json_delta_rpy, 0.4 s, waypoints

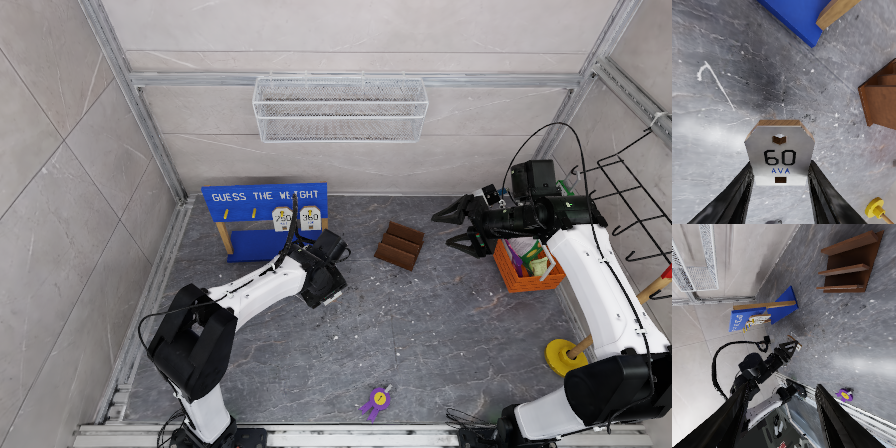R 347 -170 314, 37 71 -61, -29 -53 -80, 64. L 328 78 92, 31 -17 -94, 48 -82 31, 51. Camera -121 65 891, 64 -1 -77, -1 -100 1

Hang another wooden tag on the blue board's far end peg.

{"right": {"position": {"x": 0.0, "y": 0.1, "z": 0.2}, "rotation": {"roll": 0.1, "pitch": 0.0, "yaw": 0.0}, "grip": 0.70}, "left": {"position": {"x": 48.5, "y": 50.5, "z": 25.5}, "rotation": {"roll": 1.0, "pitch": -18.2, "yaw": -5.4}, "grip": 0.10}}
